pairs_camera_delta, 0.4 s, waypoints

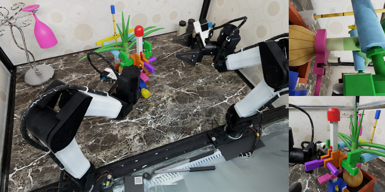R 130 -188 753, -100 0 -7, -4 -78 63, 94. L -50 -117 794, 1 -68 74, 11 -73 -67, 0. Camera 730, 0 -62 -78

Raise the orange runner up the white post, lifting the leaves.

R: position x=+0 y=+0 z=+0 rotation rx=+0.1 ry=+0.0 rz=+0.0 grip=+1 | L: position x=-1 y=-28 z=-34 rotation rx=+4.9 ry=+2.5 rz=-2.4
